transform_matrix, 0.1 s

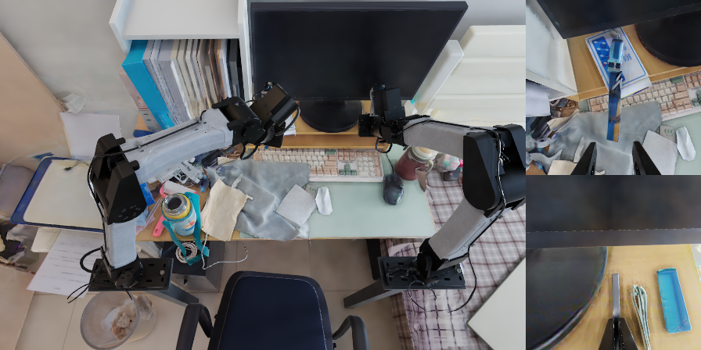R 442 -302 139, 67 -5 -74, -4 -100 3, 6. L 336 18 245, 59 -16 -79, -25 -97 0, 33. Camera -153 28 895, 48 1 -88, 0 -100 -1
right matrix: 0.739 -0.045 0.673 0.442 -0.013 -0.999 -0.052 -0.302 0.674 0.029 -0.738 0.139; gripper: 0.006
left matrix: 0.769 -0.254 0.587 0.336 -0.200 -0.967 -0.156 0.018 0.608 0.003 -0.794 0.245; gripper: 0.033

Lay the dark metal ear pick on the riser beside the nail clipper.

right matrix: 0.712 -0.044 0.701 0.452 -0.039 -0.999 -0.022 -0.298 0.701 -0.012 -0.713 0.142; gripper: 0.003
left matrix: 0.768 -0.252 0.589 0.336 -0.198 -0.968 -0.156 0.018 0.609 0.003 -0.793 0.245; gripper: 0.034
